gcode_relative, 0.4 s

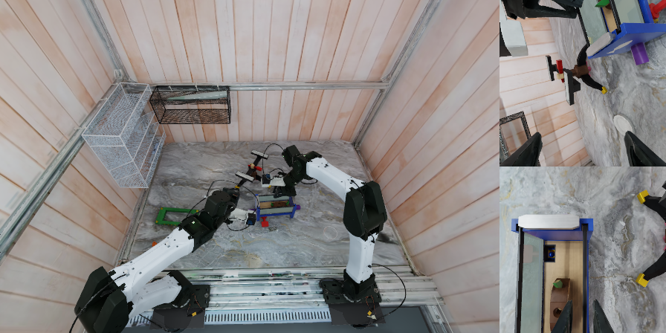R 354 -59 108, -4 49 -87, 100 6 -1, 19. L 293 112 175, 77 -35 -54, -47 25 -84, 80. Camera -117 59 880, 63 -1 -78, -2 -100 0

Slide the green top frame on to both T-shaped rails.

T1 G91 G1 X0.5 Y-8.7 Z18.7 A0.0 B0.0 C0.0 S19.6
T2 G91 G1 X1.2 Y39.1 Z-15.7 A6.2 B6.9 C4.3 S84.5
